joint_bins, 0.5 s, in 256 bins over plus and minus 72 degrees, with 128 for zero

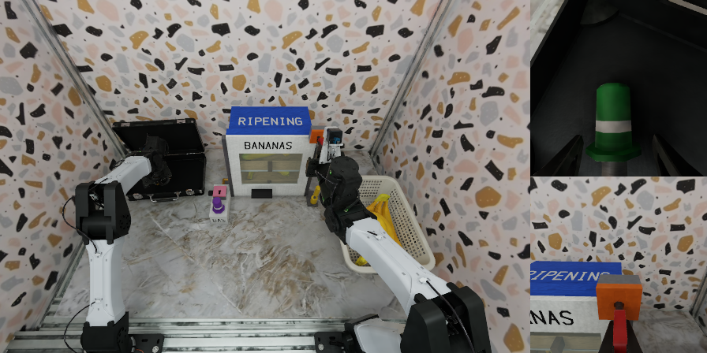R joints 16 77 54 22 14 0, 438 -226 330, 100 2 -1, 2 -100 0, 9. L joints 0 141 117 -42 -22 -28, 565 370 29, 38 37 -85, 57 -82 -10, 65. Camera -60 -57 795, 64 -2 -77, -1 -100 1

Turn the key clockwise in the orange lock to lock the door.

128 128 128 127 128 128 97 129 127 127 129 128 129 46
